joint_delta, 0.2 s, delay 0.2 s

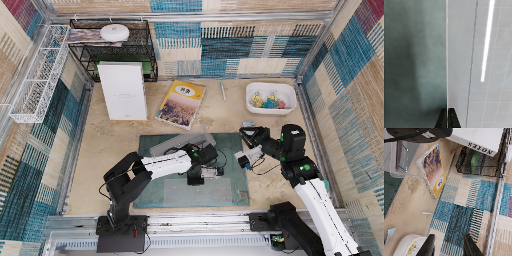R joints 11 48 46 -24 -30 -105, 270 -170 265, 65 64 -41, 29 28 91, 29. L joints -58 109 69 -44 3 32, 182 -2 19, -2 -11 -99, -100 1 2, 1. Camera -87 11 997, 47 1 -88, -2 -100 -2

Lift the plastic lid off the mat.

R500500500500500500501 L503495505496501502499
